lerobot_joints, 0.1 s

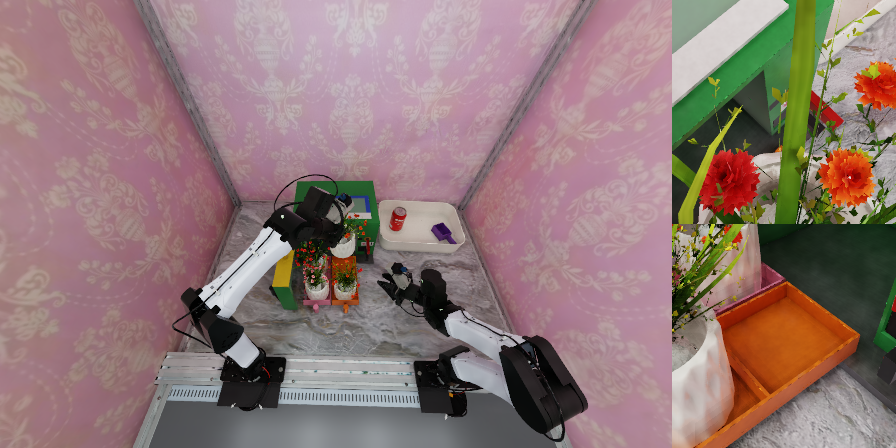R joints 20 66 16 26 -30 -13, 267 -117 123, 56 74 -37, 80 -60 -1, 31. L joints -37 93 103 -57 4 4, 341 40 309, 50 -47 -73, -68 -74 1, 20. Camera -100 40 889, 63 2 -78, 2 -100 0
{"right_j1.pos": 20.4, "right_j2.pos": 66.1, "right_j3.pos": 15.7, "right_j4.pos": 26.3, "right_j5.pos": -30.3, "right_j6.pos": -12.6, "right_grip.pos": 33, "left_j1.pos": -36.9, "left_j2.pos": 93.2, "left_j3.pos": 102.9, "left_j4.pos": -56.5, "left_j5.pos": 3.7, "left_j6.pos": 3.9, "left_grip.pos": 21}

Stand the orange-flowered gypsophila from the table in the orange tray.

{"right_j1.pos": 20.4, "right_j2.pos": 66.1, "right_j3.pos": 15.7, "right_j4.pos": 26.3, "right_j5.pos": -30.3, "right_j6.pos": -12.6, "right_grip.pos": 32, "left_j1.pos": -36.8, "left_j2.pos": 91.1, "left_j3.pos": 93.0, "left_j4.pos": -42.9, "left_j5.pos": 3.7, "left_j6.pos": 4.9, "left_grip.pos": 18}
